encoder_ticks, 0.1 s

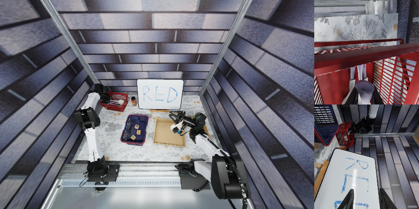R joints 0 69 27 43 -60 -90, 308 -158 254, 50 87 -1, 1 0 100, 40. L joints 13 145 136 -52 6 -71, 592 427 86, 48 1 -88, 87 -14 48, 21. Camera -50 -58 799, 63 0 -77, -1 -100 0
2052,2837,2354,2533,1364,1027,40,2200,3696,3595,1451,2120,1241,21

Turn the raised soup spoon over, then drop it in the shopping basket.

2052,2837,2354,2533,1364,1027,40,2200,3690,3589,1453,2120,1243,0
